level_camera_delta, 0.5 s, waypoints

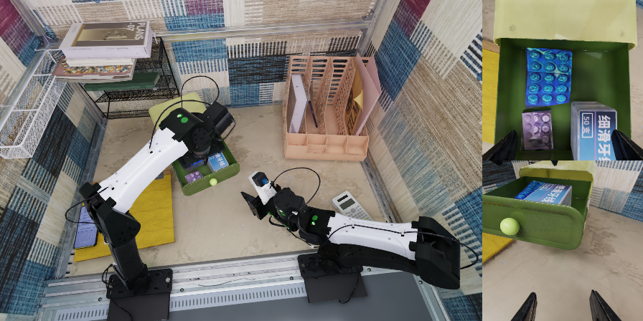R 14 727 368, -65 32 69, 73 -1 69, 50. L -142 639 453, -17 88 44, 88 -6 46, 89. Camera 901, -2 84 55, 100 2 0

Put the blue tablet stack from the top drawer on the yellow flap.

R500500500500500500501 L448501560498499507501
